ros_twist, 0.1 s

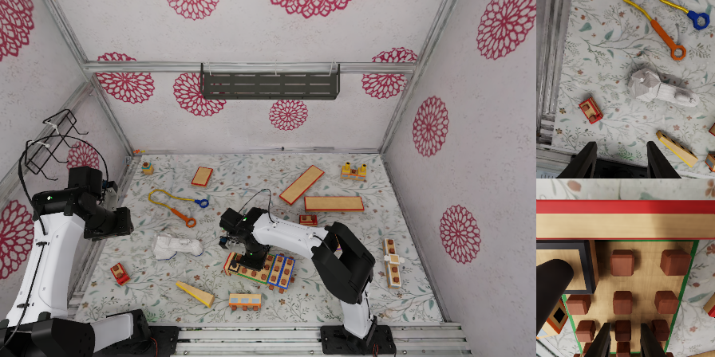R 205 -19 64, 1 0 -100, 95 -32 1, 28. L 237 350 223, 29 6 -95, 20 -98 0, 45. Camera -130 -65 890, 63 1 -77, 0 -100 -1

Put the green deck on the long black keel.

right_twist: {linear: {x: 0.000, y: 0.000, z: 0.000}, angular: {x: 0.01, y: -0.02, z: 0.01}}
right_gripper: {position: 0.000}
left_twist: {linear: {x: 0.000, y: 0.000, z: 0.000}, angular: {x: 0.00, y: 0.00, z: 0.00}}
left_gripper: {position: 0.046}
